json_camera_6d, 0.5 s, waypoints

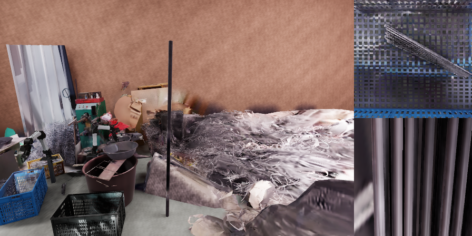R -967 380 2877, 21 91 35, 53 20 -83, 90. L -1893 522 2210, -34 94 2, -45 -19 88, 95. Camera 1608, 0 -97 -24
{"right": {"position": [-0.967, 0.380, 2.877], "rotation": [0.821, -0.362, 0.441, 0.530, 0.196, -0.825], "gripper": 0.090}, "left": {"position": [-1.893, 0.522, 2.210], "rotation": [-0.826, -0.289, -0.483, -0.447, -0.186, 0.875], "gripper": 0.095}}

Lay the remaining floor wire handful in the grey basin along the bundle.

{"right": {"position": [-1.043, 0.293, 2.804], "rotation": [0.728, -0.421, 0.541, 0.642, 0.144, -0.753], "gripper": 0.094}, "left": {"position": [-1.893, 0.522, 2.210], "rotation": [-0.826, -0.289, -0.483, -0.446, -0.187, 0.875], "gripper": 0.095}}
